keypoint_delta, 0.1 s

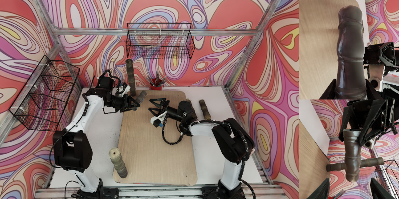R 13 672 508, -91 -3 42, 8 -99 12, 65. L -73 656 487, 77 60 20, 63 -76 -18, 42. Camera 894, 0 78 63, 100 -1 0

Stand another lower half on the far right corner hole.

R497497501498501499500492497 L500500500496505501504495499
